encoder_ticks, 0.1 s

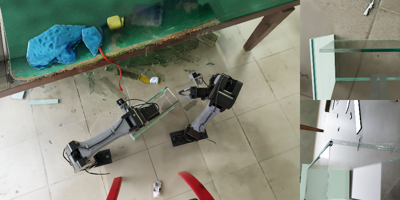R joints -43 120 57 -82 -61 -73, 241 -295 137, 31 91 -26, 15 -32 -94, 34. L joints -71 100 95 -88 -15 -95, 144 7 247, 24 15 -96, 40 -92 -4, 33. Camera -1 -48 1160, 23 -6 -97, -24 -97 0
1562,3413,2697,1115,1353,1222,34,1241,3191,3134,1047,1878,972,33

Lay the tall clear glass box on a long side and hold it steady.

1557,3375,2705,1056,1367,1225,34,1242,3175,3156,1024,1882,967,33
